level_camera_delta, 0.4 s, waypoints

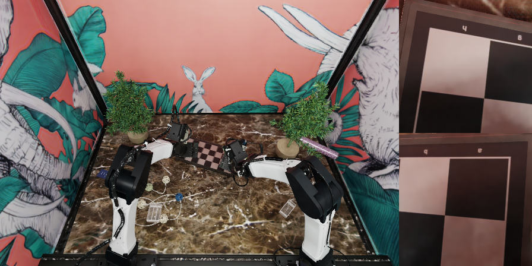R 137 848 517, -8 82 57, 93 27 -26, 66. L -60 849 593, 28 82 49, 96 -19 -22, 93. Camera 880, 0 77 64, 100 0 0

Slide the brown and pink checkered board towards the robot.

R498495467499472512499 L561492427496488489500
